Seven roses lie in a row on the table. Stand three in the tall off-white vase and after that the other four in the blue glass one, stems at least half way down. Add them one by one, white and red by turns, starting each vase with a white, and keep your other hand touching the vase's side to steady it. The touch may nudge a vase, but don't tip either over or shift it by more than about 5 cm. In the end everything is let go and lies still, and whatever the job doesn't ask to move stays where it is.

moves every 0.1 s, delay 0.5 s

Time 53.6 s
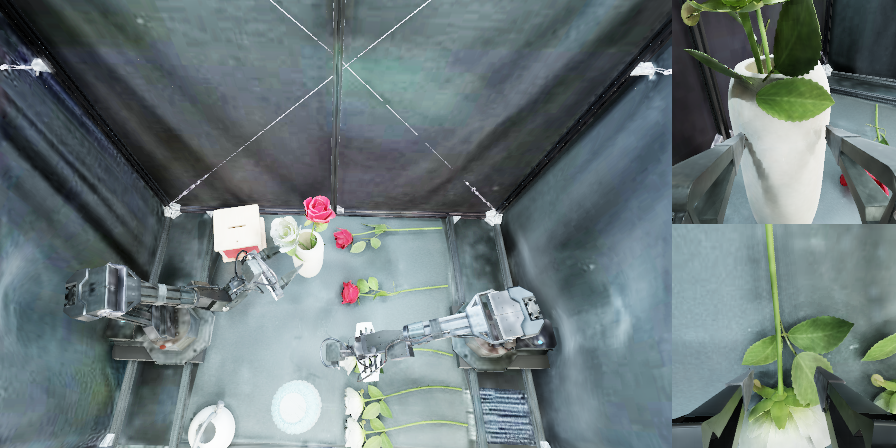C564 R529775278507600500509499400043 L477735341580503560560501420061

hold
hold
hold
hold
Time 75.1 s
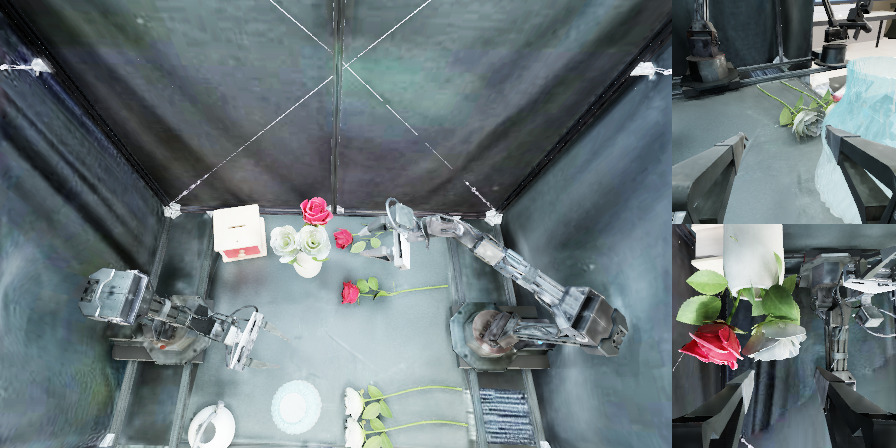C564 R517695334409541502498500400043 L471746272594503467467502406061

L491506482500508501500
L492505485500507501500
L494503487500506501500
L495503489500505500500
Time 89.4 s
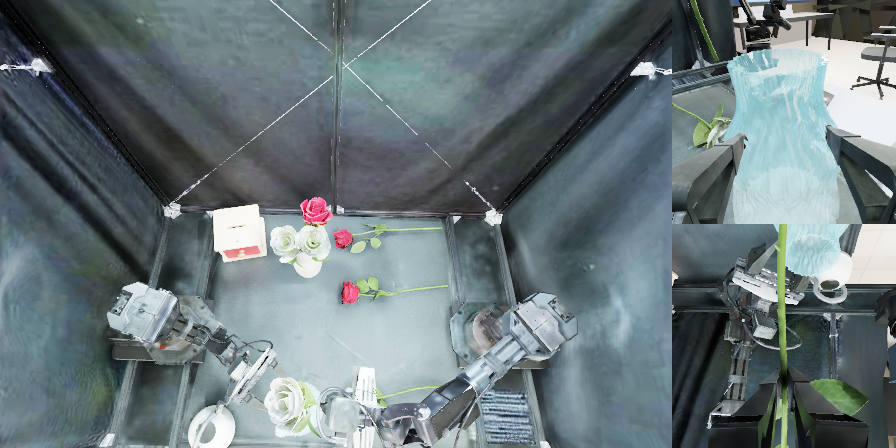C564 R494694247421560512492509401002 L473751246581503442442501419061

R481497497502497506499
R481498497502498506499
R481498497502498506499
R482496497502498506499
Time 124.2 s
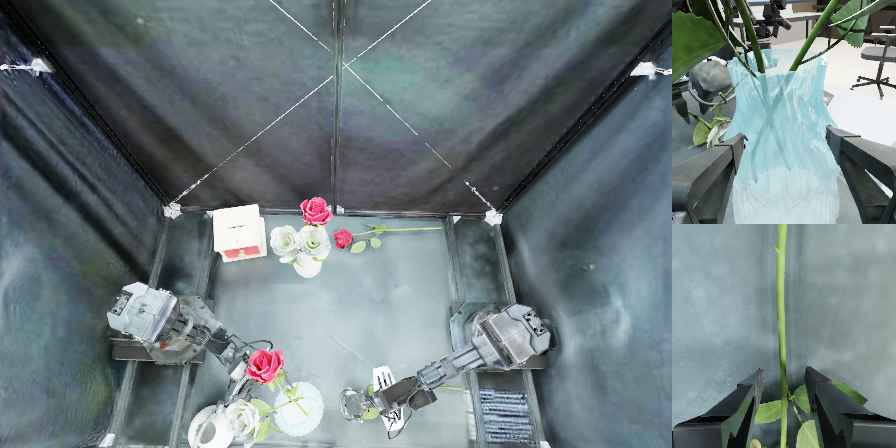C564 R543781252513599503522500402028 L473751246581503442442501419061

R500500500500500500486
hold
hold
hold
R500486499500500502499
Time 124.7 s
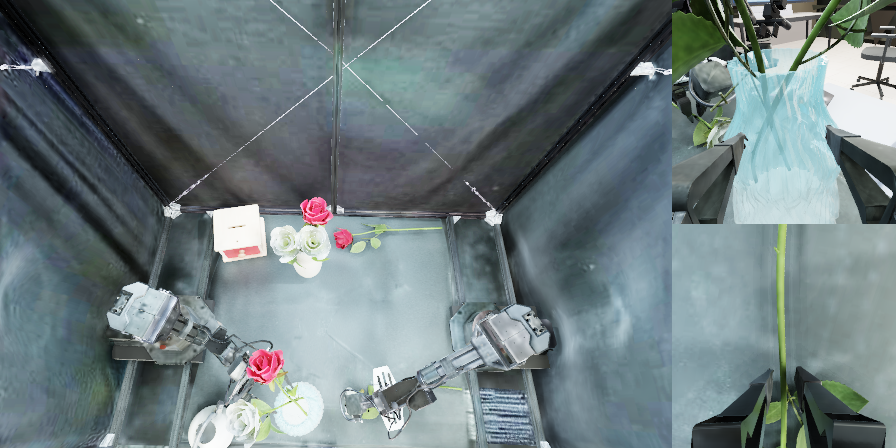C564 R544781252513599503522500402009 L473751246581503442442501419061

R500474500500501503499
R498453500499501505499
R497440499499501506499
R491433500499501509499
R486433502499502511499
R475437507499503516499
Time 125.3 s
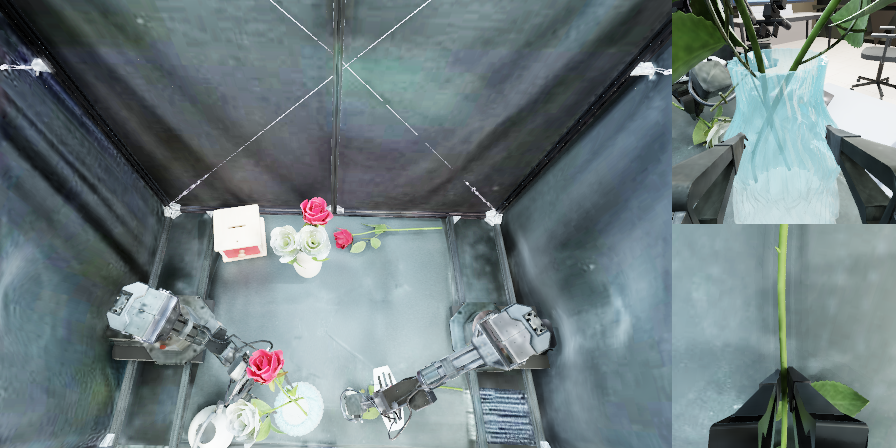C564 R544780252513599503522500402002 L473751246581503442442501419061

R466441511499503520499
R460445514499504522499
R458448518499505523499
R458451518499505524499
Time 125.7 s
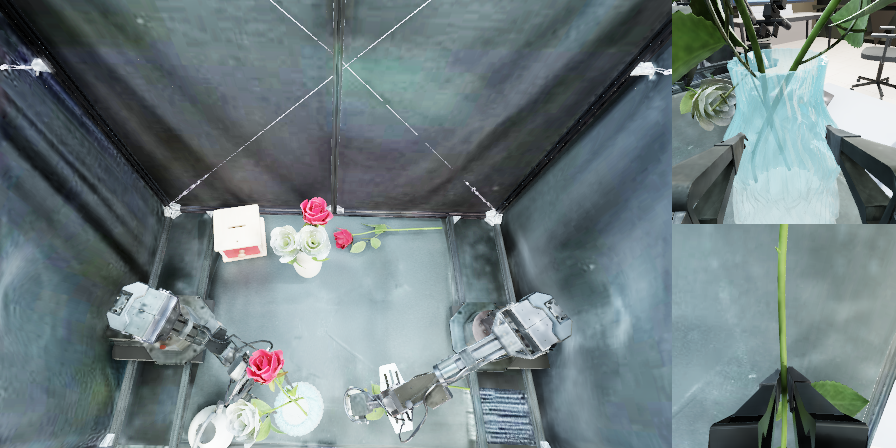C564 R544762252508600503521501402002 L473751246581503442442501419061

R459453517498505524499
R460453516498505524499
R460452516499505525499
R460451517499505525499
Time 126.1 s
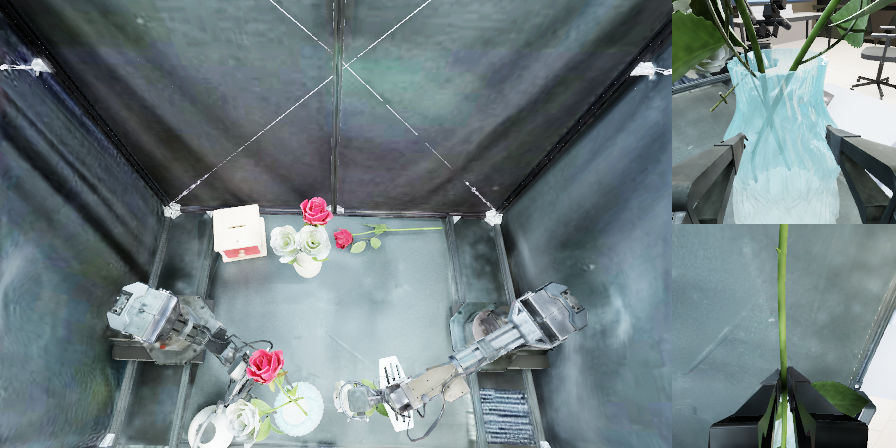C564 R534744255487599502519505402002 L473751246581503442442501419061

R460450518499505524499
R472464513499504517499
R485477509499503510499
R493486506499501505499
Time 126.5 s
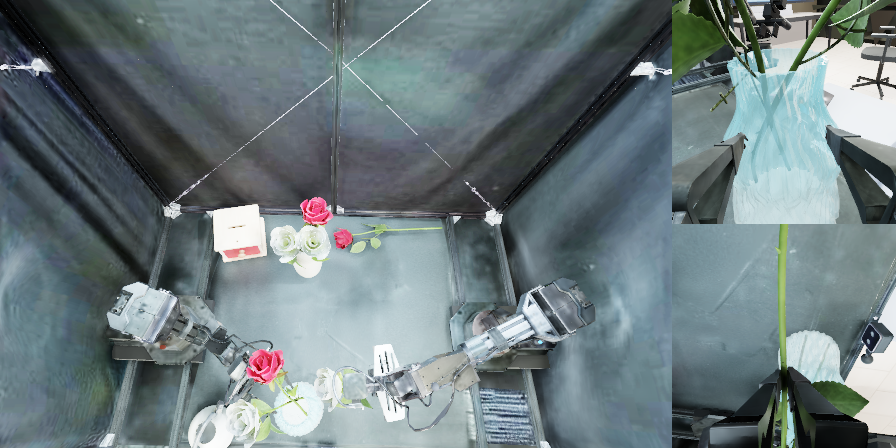C564 R522730260462593502513508401002 L473751246581503442442501419061

R495488503499501503499
R496489505499501503499
R496490504499501503499
R496492504
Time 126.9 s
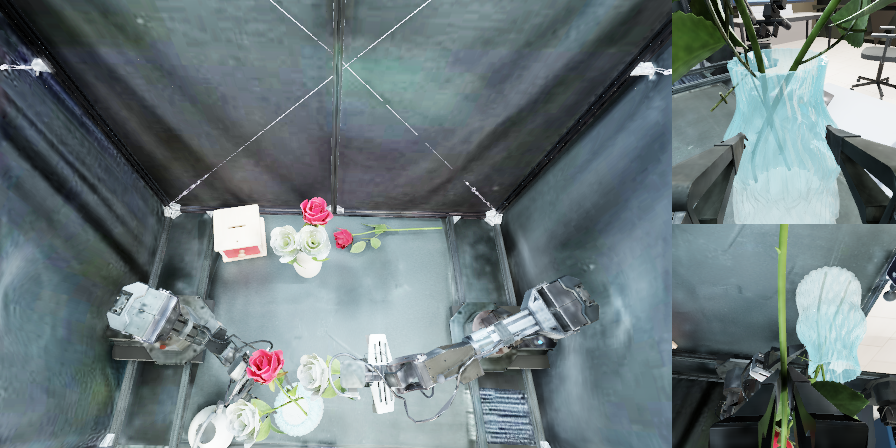C564 R512719264443582504507509401002 L473751246581503442442501419061

R497494502
R499497501
hold
hold
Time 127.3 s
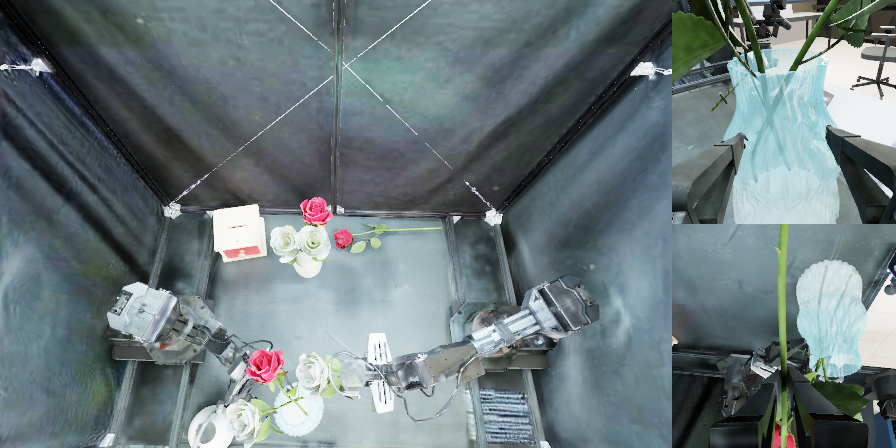C564 R511717264442581503506509401002 L473751246581503442442501419061

hold
hold
R487483493500500507499
R474465486500500515499
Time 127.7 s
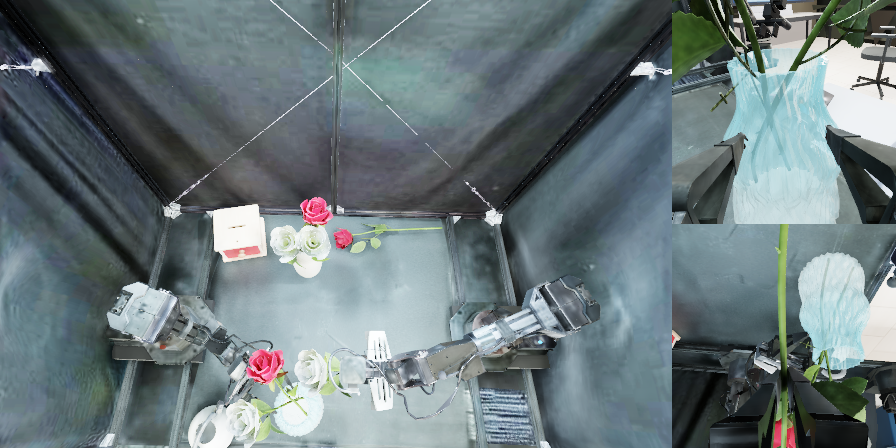C564 R511716264441581503506508400002 L473751246581503442442501419061

R466455479501500520499
R464455474501499520499
R463455473501499520499
R463454475501500521499
R463454474501500521499
R464453474501499521499
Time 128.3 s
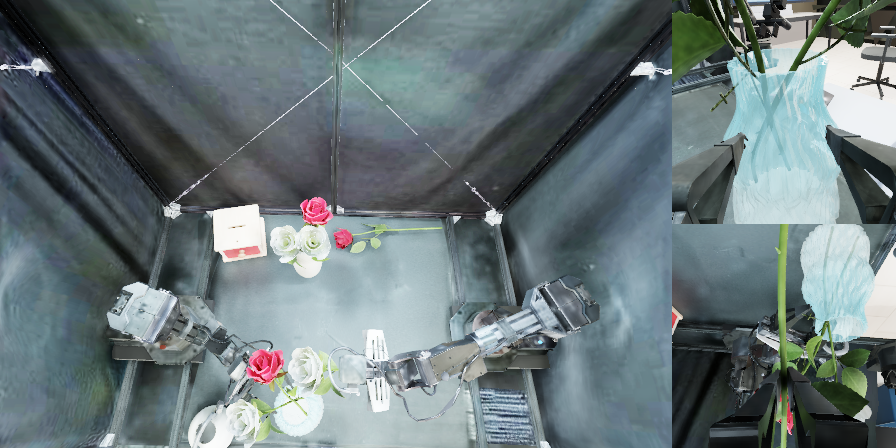C564 R505707263432573504503508400002 L473751246581503442442501419061

R471469480501499516499
R479484484501499512499
R483495487501499509499
R484496487501499509499
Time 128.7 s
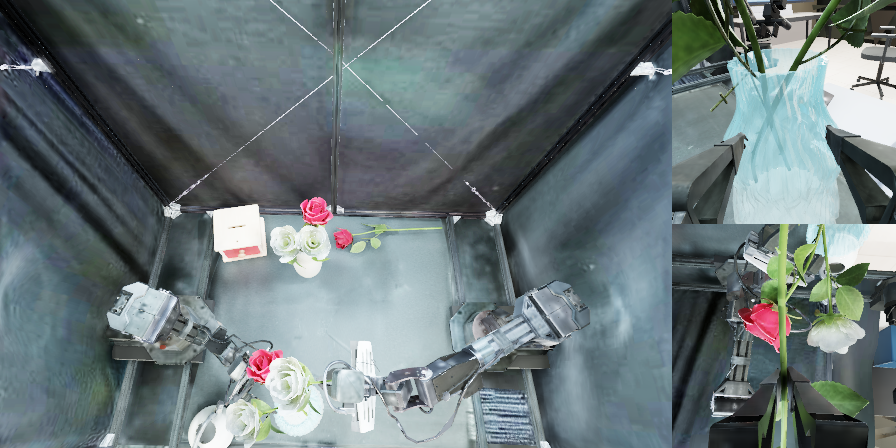C564 R492690256415553505500509400002 L473751246581503442442501419061

R485497487501499508499
R489498488501499506499
R494506490500499503499
R497513492
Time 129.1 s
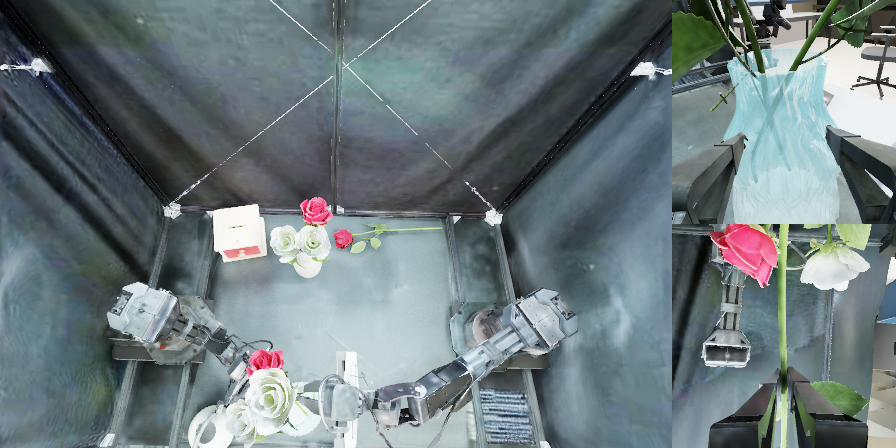C564 R483679251407535505498509400002 L473751246581503442442501419061

R499520493
R500523494500499500499
R500526494
R501523495
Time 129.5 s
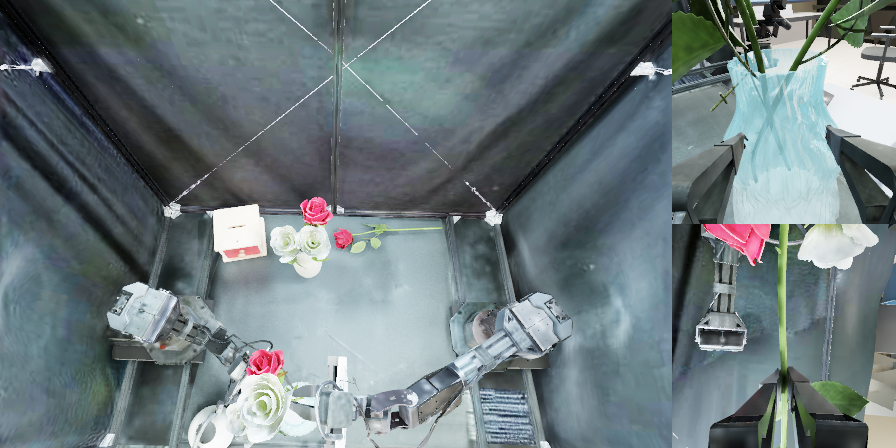C564 R478677250404527506497509401002 L473751246581503442442501419061

R502521496
R502514496
R503513497499500500499
R503517496
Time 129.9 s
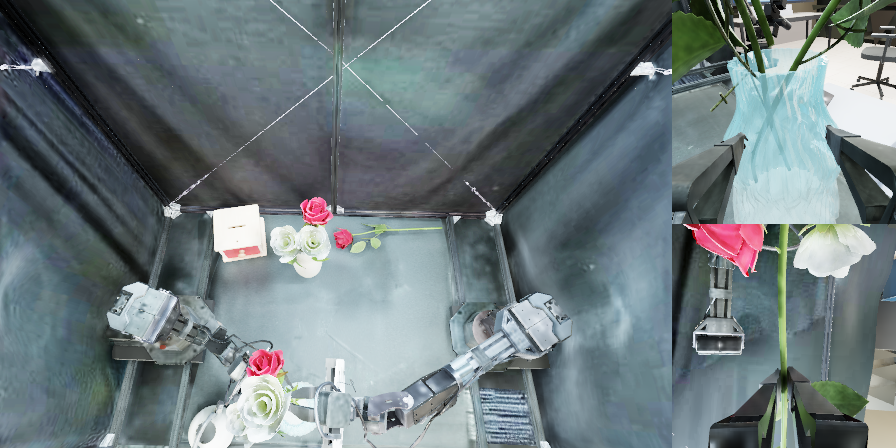C564 R477682249403525505496508400002 L473751246581503442442501419061

R503519496
R503518496499499501499
R503519496
R503520496
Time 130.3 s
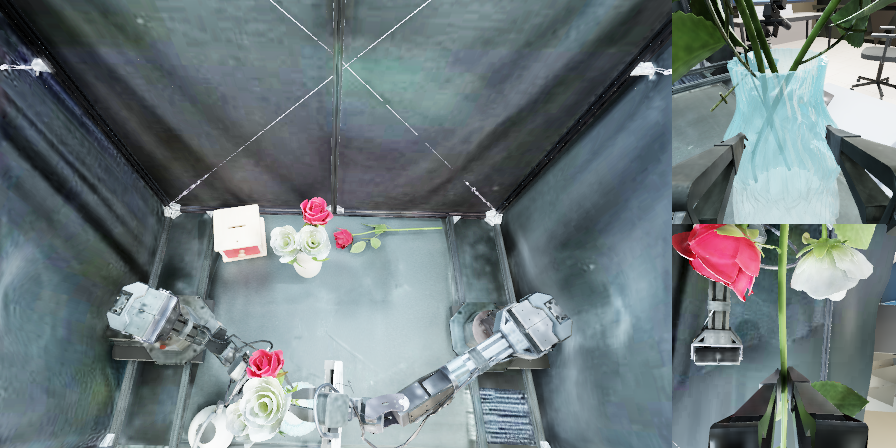C564 R477687249403525505496508400002 L473751246581503442442501419061

R503519499500500500499
R503514498
R503515499499500500499
R503517499
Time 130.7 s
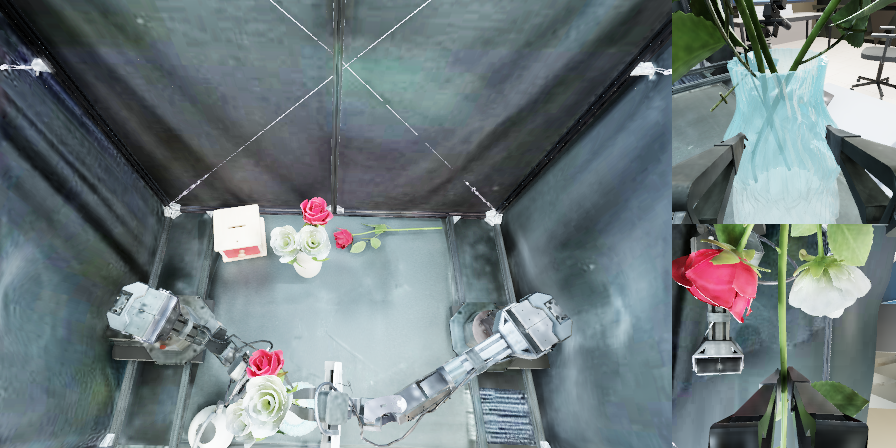C564 R477693248403524505496505400002 L473751246581503442442501419061

R503521499499500500499
R502521498
R502522499500499500499
R502524498500499500499
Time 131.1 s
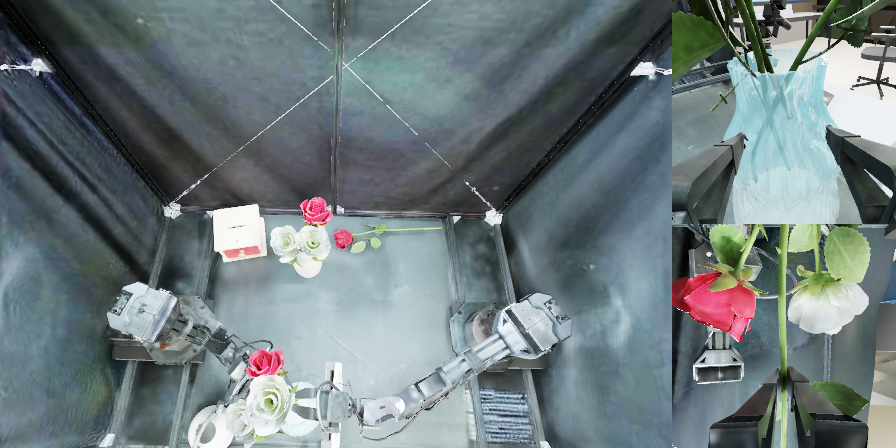C564 R477698249403523505496503400002 L473751246581503442442501419061

R501526499500500500499
R501520500
R501520502500501500499
R501522502
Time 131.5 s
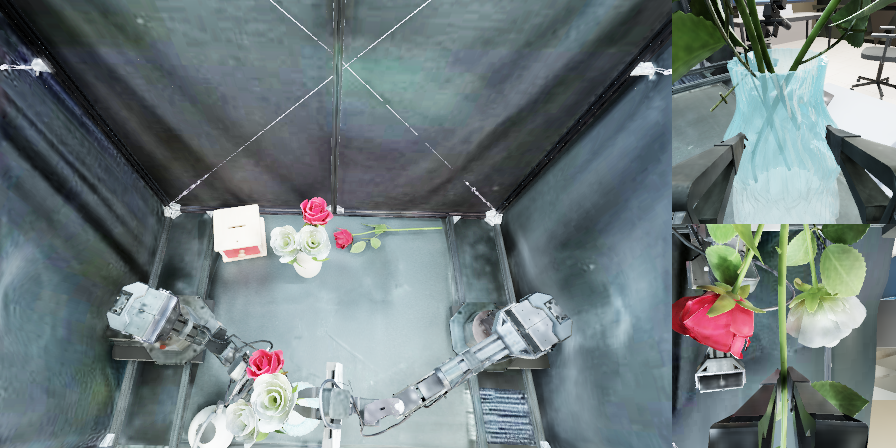C564 R477702248402522504496500400002 L473751246581503442442501419061

R502525503499501500499
R502526502
R502525503499500500499
R502525504
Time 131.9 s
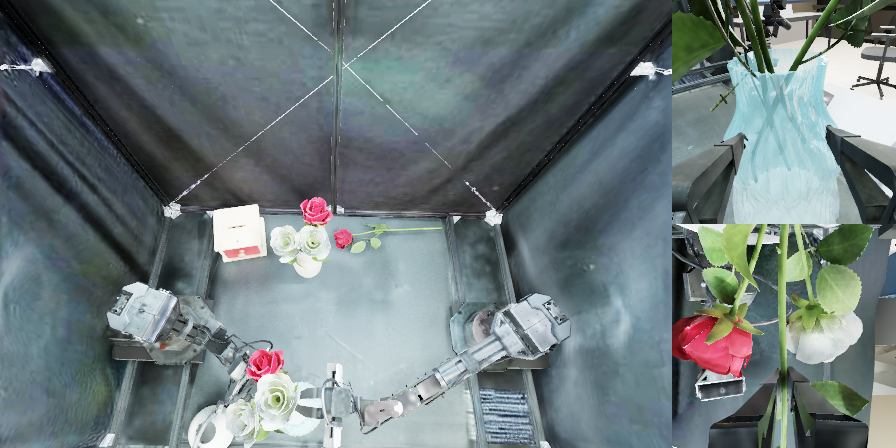C564 R478706248402520503496498400002 L473751246581503442442501419061

R502523504499501500499
R501521503
R501518503500501500499
R502518504
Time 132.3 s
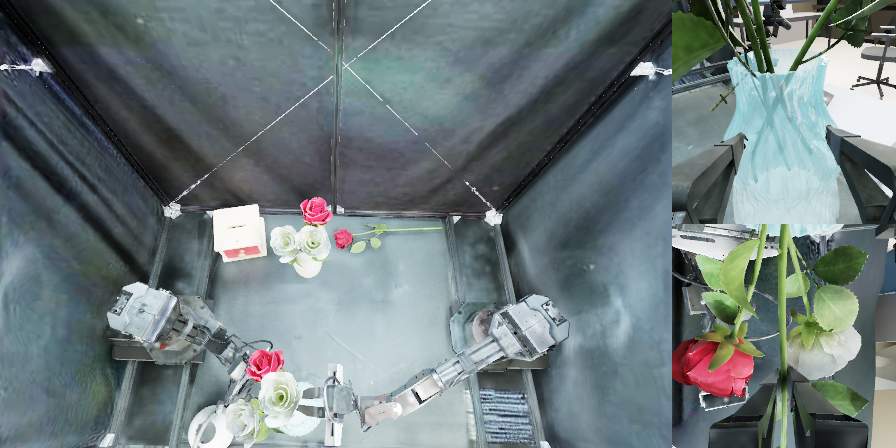C564 R478713248402518502497493400002 L473751246581503442442501419061

R502518504500501500499
R502518505
R501517505500501500499
R501517504
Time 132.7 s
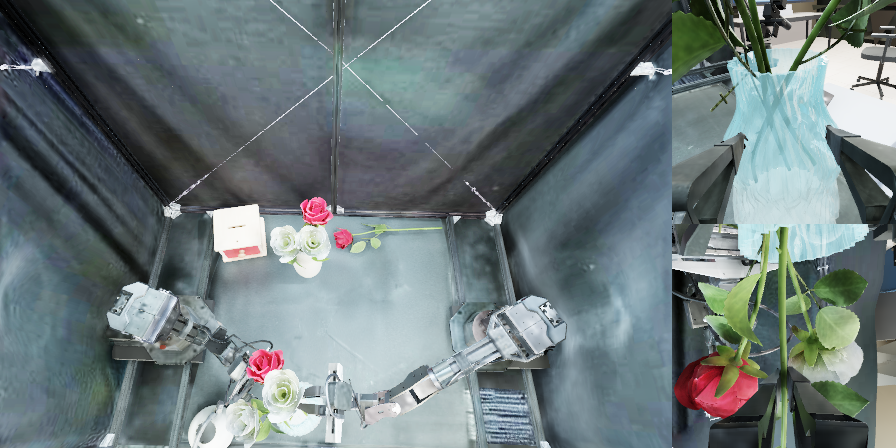C564 R478717248402518502497491400002 L473751246581503442442501419061

R501515504500501500499
R502515503
R502513503
R502512503500501500499
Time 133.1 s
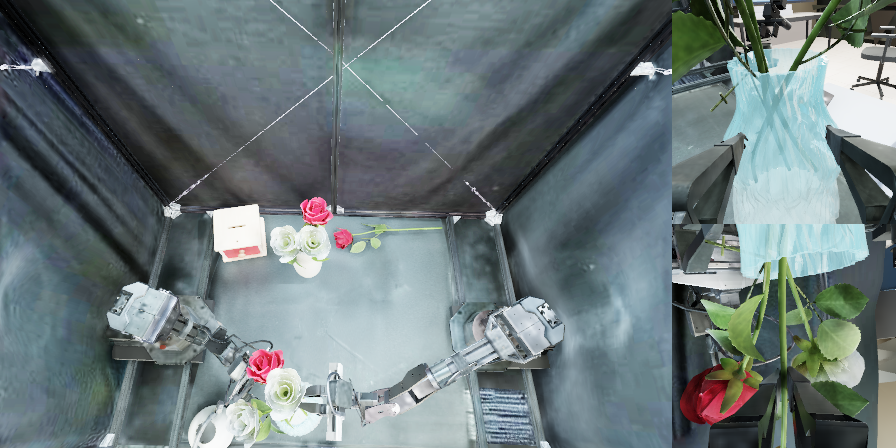C564 R478720249401517501497489401002 L473751246581503442442501419061

R502513504
R502513503
R501513503501501500499
R502513503
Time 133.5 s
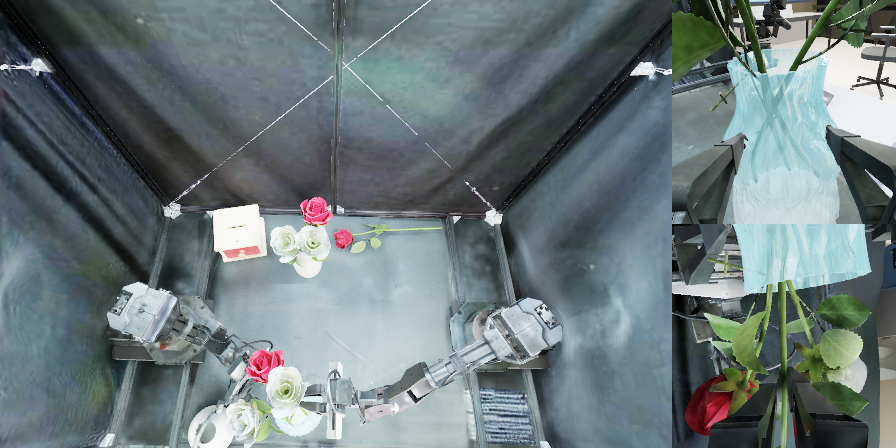C564 R478723249401516501497487401002 L473751246581503442442501419061

R502513504500502500499
R502512504
R502512502
R502512502501501500499
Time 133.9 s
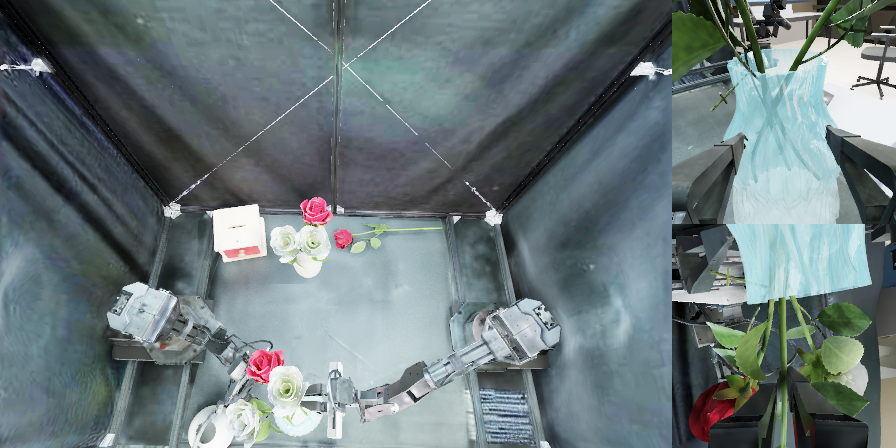C564 R479725249401516501497486401002 L473751246581503442442501419061

R502511503
R502509503
R502509502
R502508501
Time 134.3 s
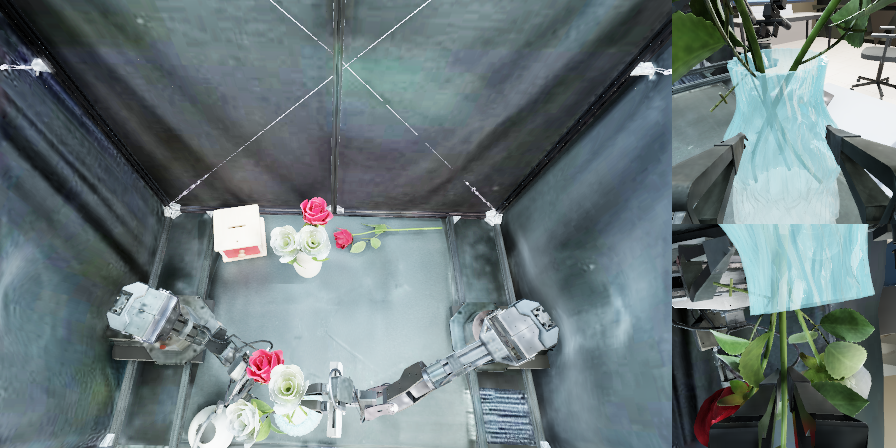C564 R479726250401515502496485401002 L473751246581503442442501419061

R502510502
R502508502
R501505502
R500502502
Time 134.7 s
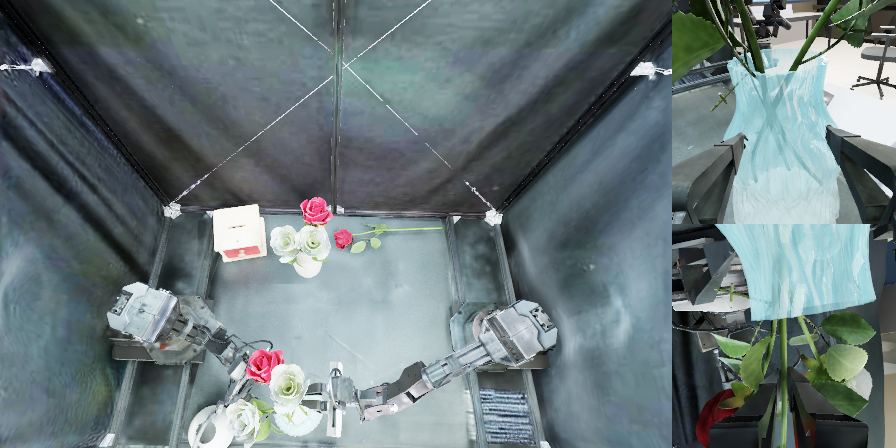C564 R479727250401514502496484401002 L473751246581503442442501419061

hold
hold
hold
hold
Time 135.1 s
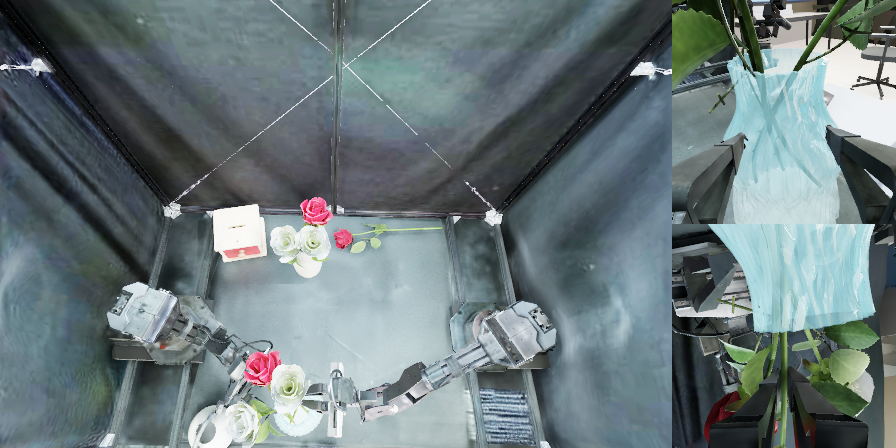C564 R479729250401515502496486401002 L473751246581503442442501419061

R500500501499500500540
R500500501500500500540
R500498500500500500532
R501498498500499500512
R501499497
R500498497
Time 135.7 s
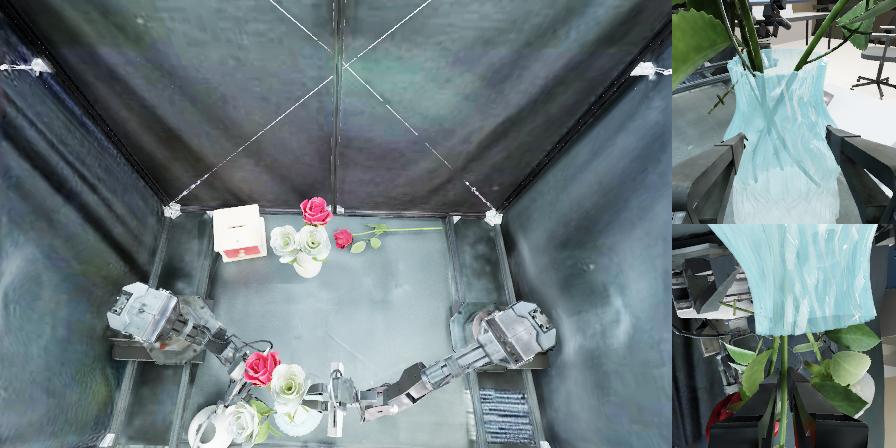C564 R479730250401515503495486401007 L473751246581503442442501419061

R501498498
R501498498
R507497498
R512495501
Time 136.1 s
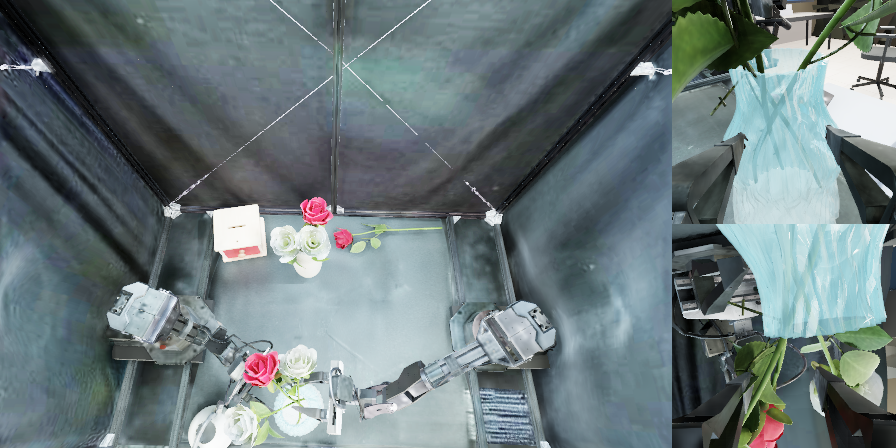C564 R479730251401515503495486401043 L473751246581503442442501419061

R517495501
R518493501
R518494500
R518494502
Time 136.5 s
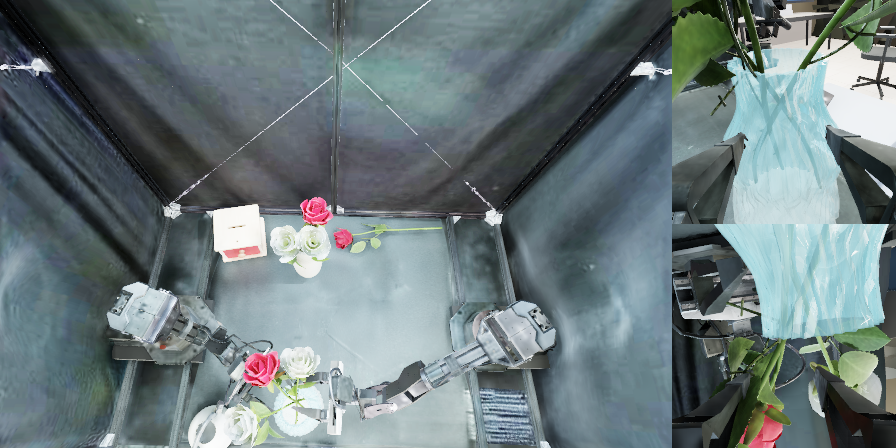C564 R479730251401516503495486401043 L473751246581503442442501419061

R518496502
R527482499500499494500
R536467498501499487500
R539460500500498484500
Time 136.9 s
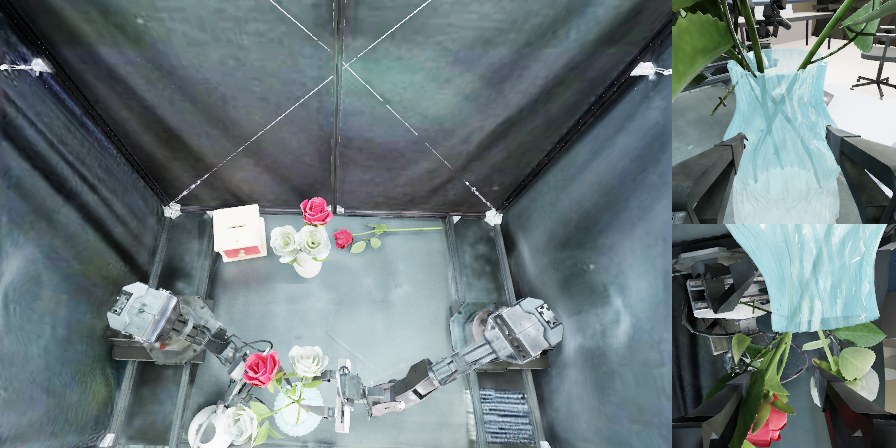C564 R484730252401516503495487401043 L473751246581503442442501419061

R528472499496498488500
R524472502495499489500
R517481501497499491500
R521472507497499488500
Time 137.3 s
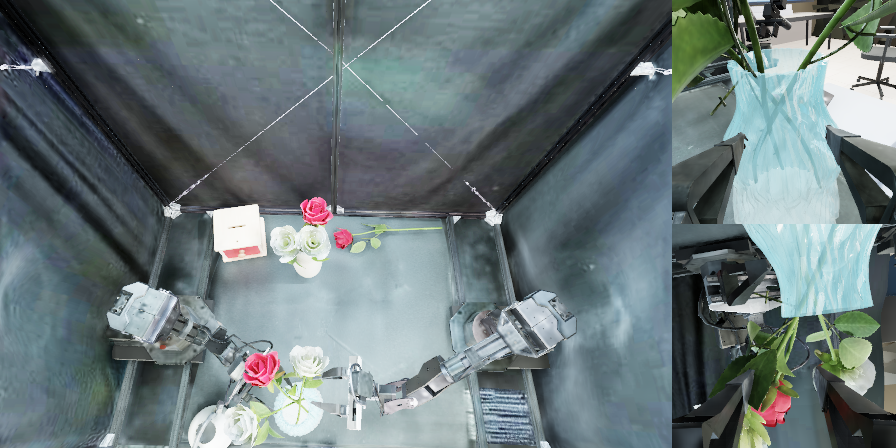C564 R492726254402520504494490401043 L473751246581503442442501419061

R526466514498499484500
R531458520498499481500
R532458522497500480500
R532459521497500480500
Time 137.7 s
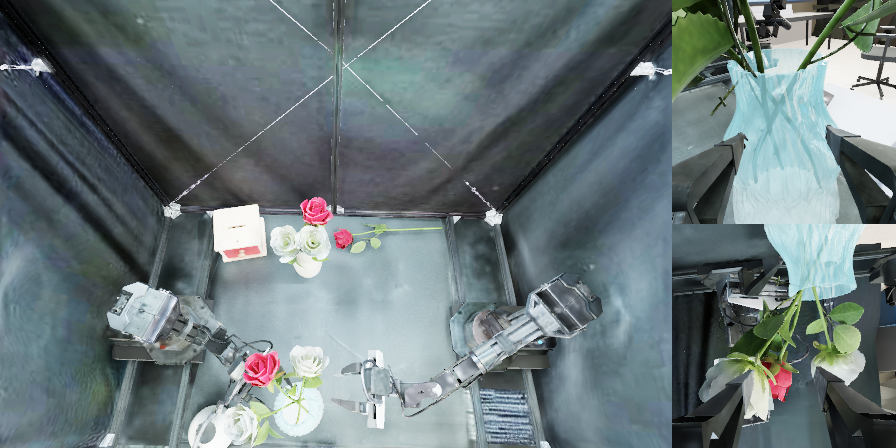C564 R502717256407536502495493400043 L473751246581503442442501419061

R532459522498499480500
R531459522499499480500
R531459522499499480500
R531459521500498480500
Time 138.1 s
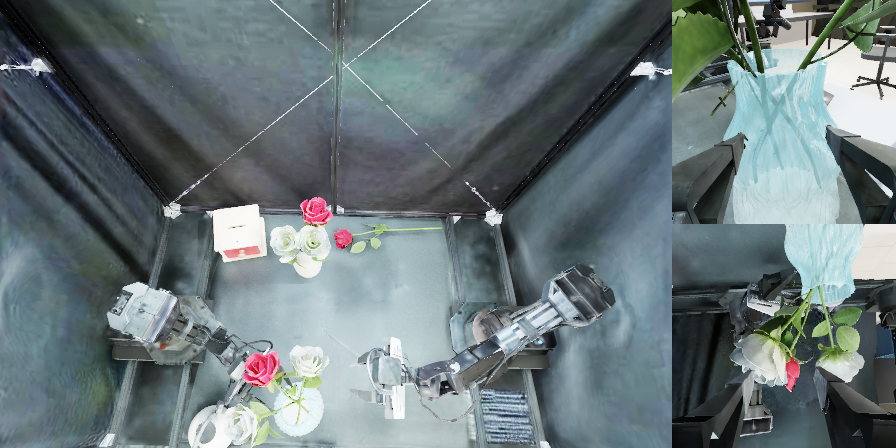C564 R513706261416555502496498400043 L473751246581503442442501419061

R530462521501498480500
R517476513500499487500
R504490504499500494500
R496498498
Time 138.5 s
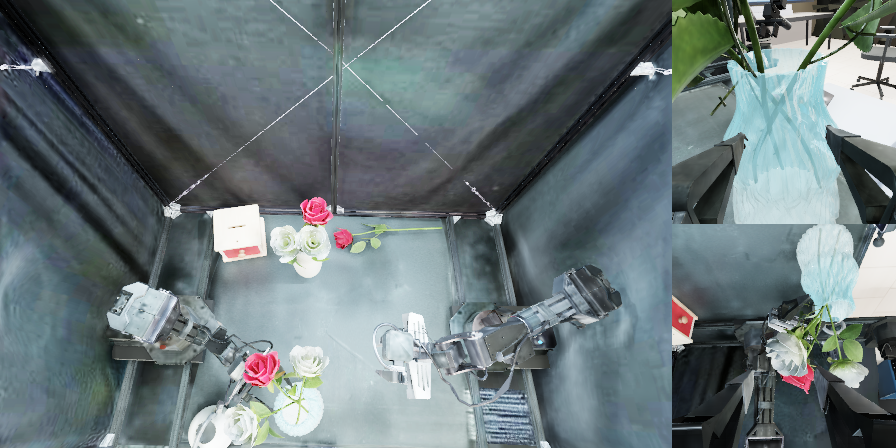C564 R527690271435576501498499400043 L473751246581503442442501419061

R494500497
R493501498
R494501498
R495501499
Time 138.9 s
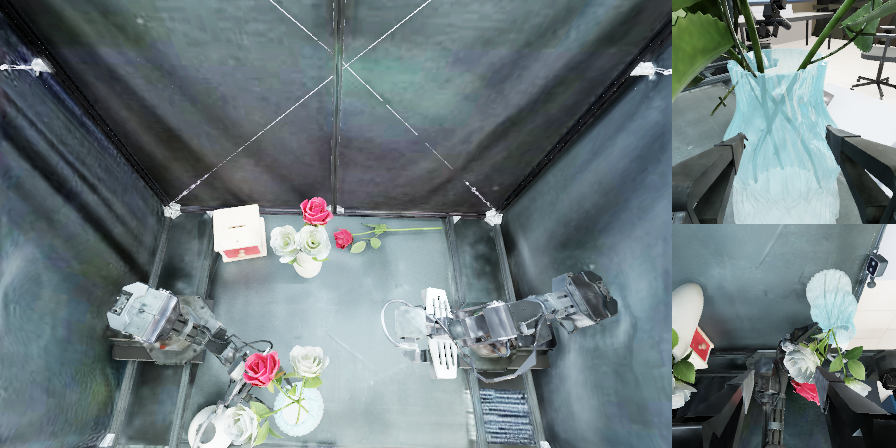C564 R535681277449586501499501400043 L473751246581503442442501419061

R497500500
R498500500
hold
hold
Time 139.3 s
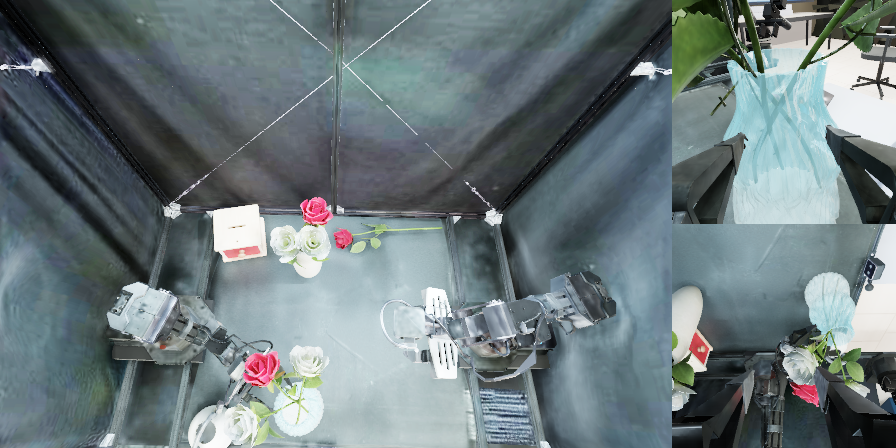C564 R535681276450587500500500400043 L473751246581503442442501419061

hold
hold
hold
hold
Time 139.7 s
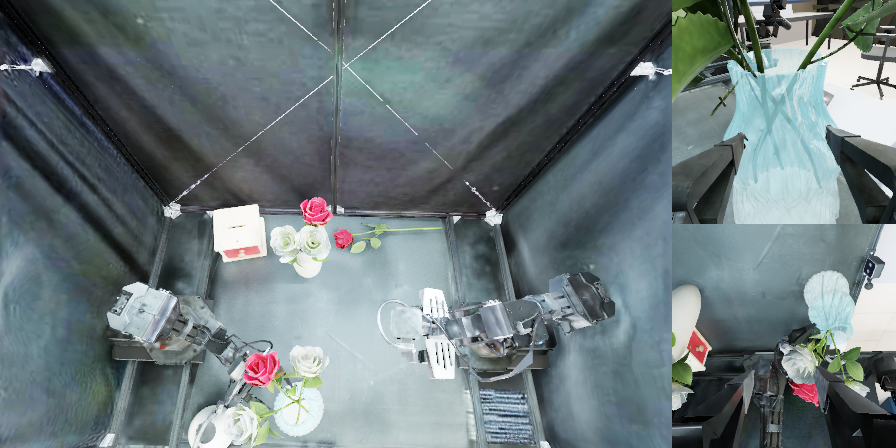C564 R534681276450587500500500400043 L473751246581503442442501419061

hold
R498502501
R494506506502499499500
R488513513503499498500
R483521521504498496500
R478531531505498493500
R476539539505498491500
R475544548505498491500
R477549557504498490500
R480554565503497490500
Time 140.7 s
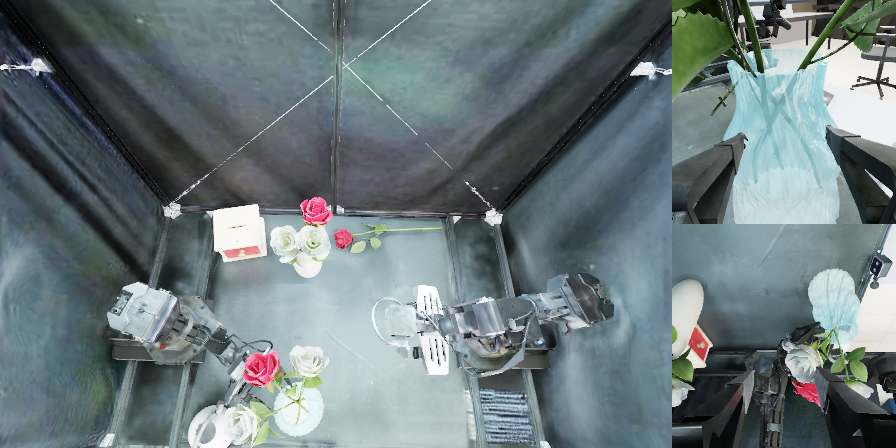C564 R531682279450587501502503400043 L473751246581503442442501419061

R487557572502497490500
R495560578500498490500
R504563581499499490500
R513563583497499492500
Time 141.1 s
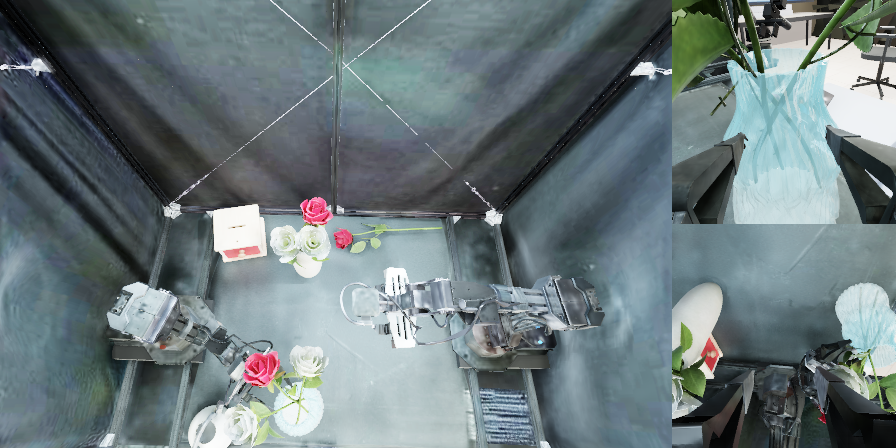C564 R521695294458590506507510401043 L473751246581503442442501419061

R523562582497499493500
R532562578495500494500
R539559573495501496500
R544558565494501497500
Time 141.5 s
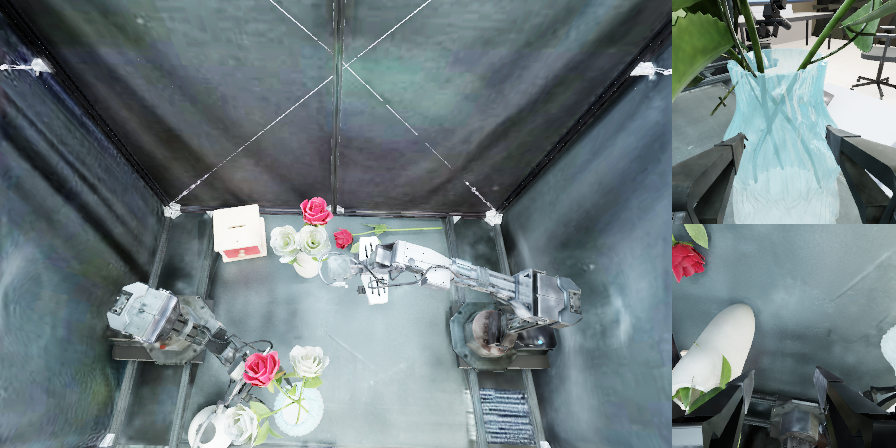C564 R516715320468594508513512402043 L473751246581503442442501419061

R547553556494501498500
R549549548495502499500
R547543539495502500500
R542536530496502500500
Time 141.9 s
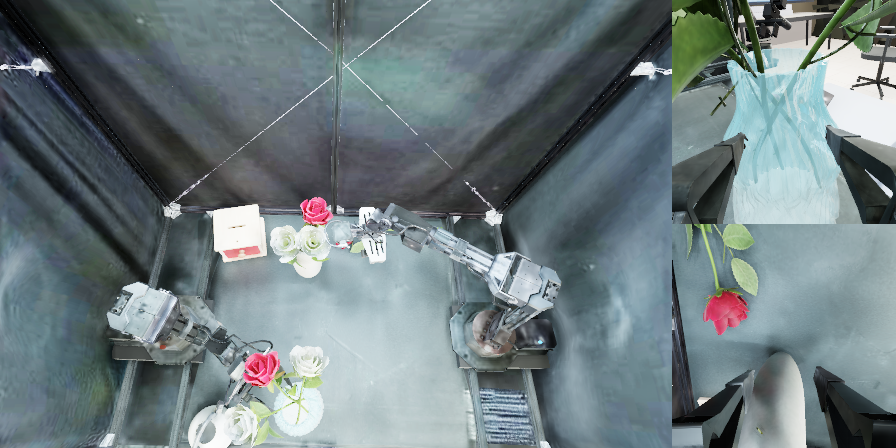C564 R523737351476597505517509402043 L473751246581503442442501419061

R535529520496502501500
R527521512497502501500
R517513505497501501500
R508506499
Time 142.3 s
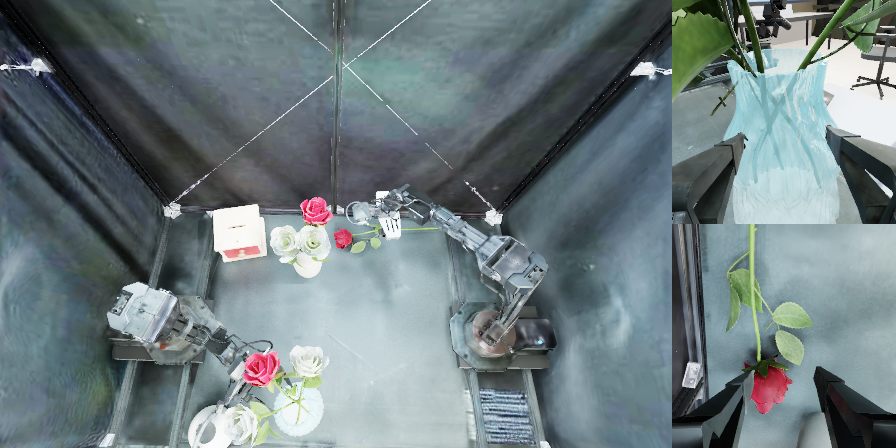C564 R541758375479598500517503401043 L473751246581503442442501419061

R501502494
R500500493
R500499493
R500499494
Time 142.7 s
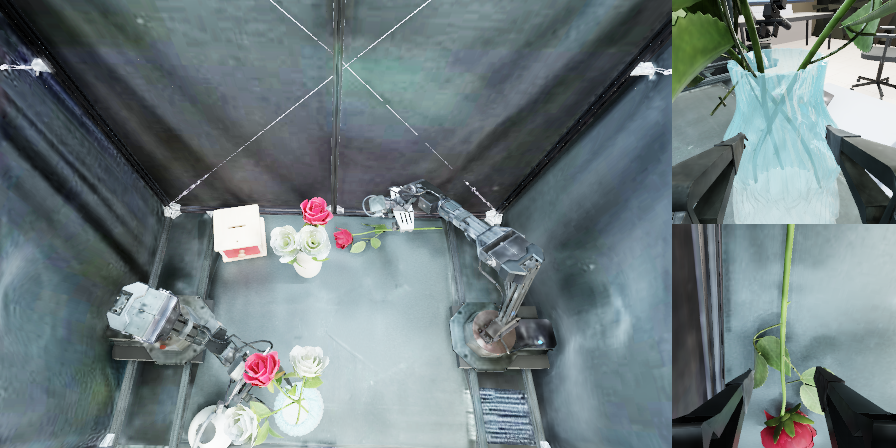C564 R550766383478598498515501401043 L473751246581503442442501419061

R500499494
R499498496
R499498496
R499496498
R500496499
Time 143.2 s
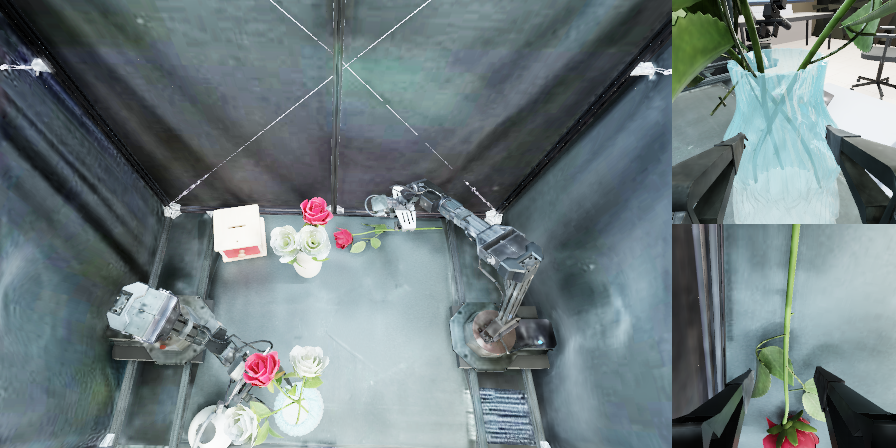C564 R552767383478598497515500401043 L473751246581503442442501419061

R499497500
R499498501
R499498500
hold
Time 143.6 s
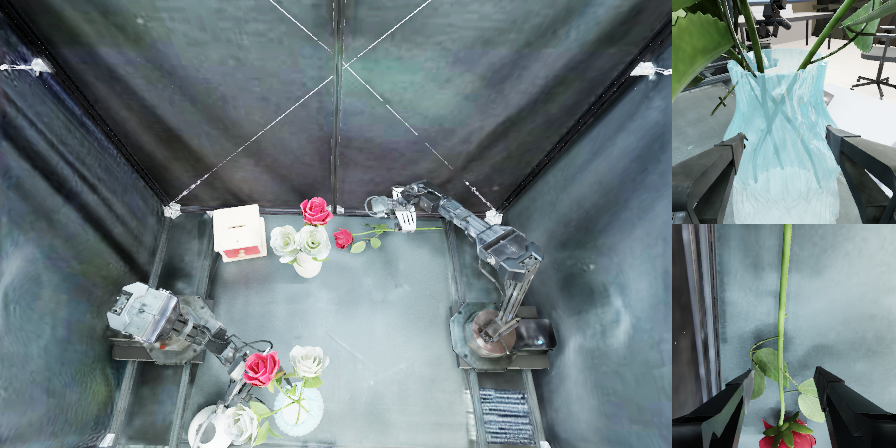C564 R552768382478598496515499401043 L473751246581503442442501419061

hold
hold
hold
hold
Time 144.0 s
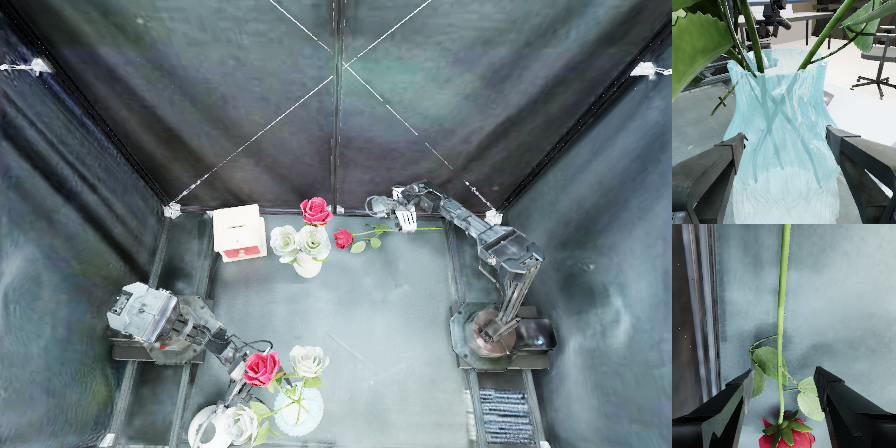C564 R552767382478597496515499401043 L473751246581503442442501419061

R494502499500500498500
R489504499501500496500
R484504499501500494500
R483508500501500494500
R483508500501500493500
R484509501500500493500
R487508501500500495500
